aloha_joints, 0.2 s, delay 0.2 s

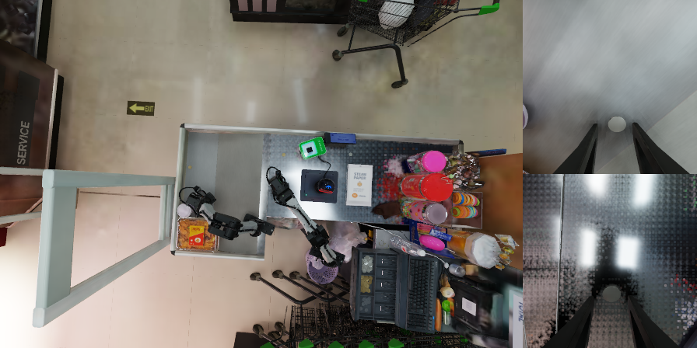R joints 60 141 118 -57 5 27, 267 208 14, 16 10 -98, 54 -84 0, 44. L joints 90 116 61 -25 5 28, 14 597 -59, 9 17 -98, 88 -47 0, 44. Camera 248 322 1308, 4 1 -100, 40 -92 0
[1.570, 2.023, 1.064, -0.438, 0.090, 0.481, 0.47, 1.052, 2.458, 2.053, -1.001, 0.092, 0.472, 0.47]

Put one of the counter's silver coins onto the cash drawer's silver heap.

[1.569, 2.035, 1.051, -0.416, 0.096, 0.479, 0.41, 1.051, 2.465, 2.039, -0.976, 0.099, 0.470, 0.41]
